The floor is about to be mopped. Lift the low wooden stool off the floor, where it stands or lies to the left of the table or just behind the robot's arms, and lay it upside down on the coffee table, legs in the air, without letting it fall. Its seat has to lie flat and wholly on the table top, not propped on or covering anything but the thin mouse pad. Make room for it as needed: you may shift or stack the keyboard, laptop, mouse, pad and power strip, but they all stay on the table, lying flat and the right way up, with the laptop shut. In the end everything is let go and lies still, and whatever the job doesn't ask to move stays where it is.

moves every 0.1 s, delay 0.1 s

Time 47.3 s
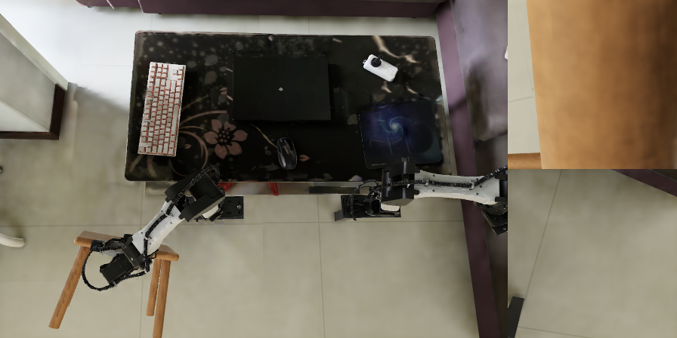C577 R686761275539591486530473409093 L412808252454587515521495598025

L498496501496507507490
L498496501496507507490
L496494503495508507490
L489489509495513510490
L478481518494520513490
L464470531493528518490
L450456548492538523490
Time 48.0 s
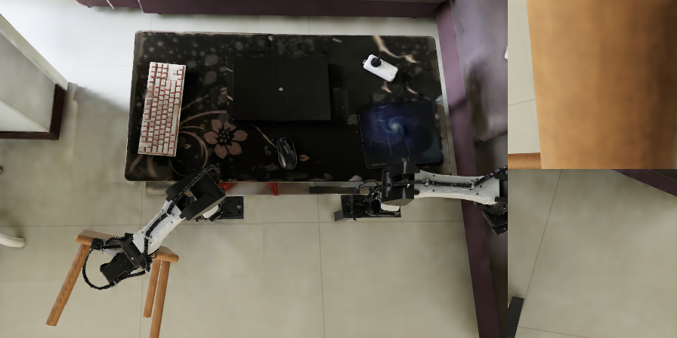C577 R686761275539591486530473409094 L412808253454587515526497596025

L439440564491546530490
L433424578492553537490
L446435558495542534490
L451427570497546537490
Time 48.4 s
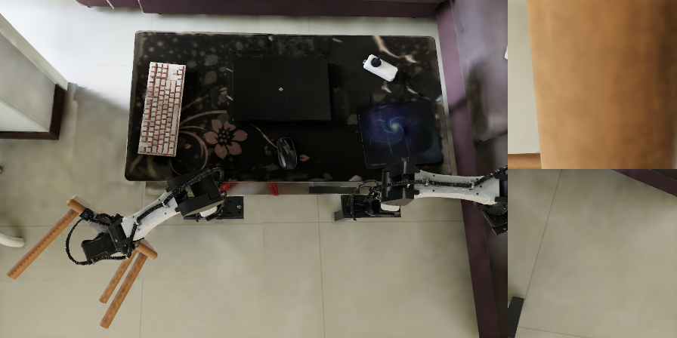C577 R686761275539591486530473409094 L399799271451583528560508580025

L459421588498551540490
L467409609497558545490
L473421589499549541490
L485410603505555546490
